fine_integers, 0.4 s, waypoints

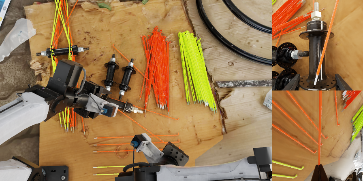R 61 -58 56, 45 -35 -83, 64 -52 56, 2. L 231 148 34, 13 -62 -78, -85 34 -41, 56. Camera 4 54 802, 32 -1 -95, -3 -100 0
6111,-5843,5584,23259,11221,3558,176,23149,14795,3389,14145,-23903,9349,5555

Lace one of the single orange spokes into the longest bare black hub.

6085,-5779,5326,23144,11132,3567,0,23225,14756,3393,14094,-23903,9284,4516
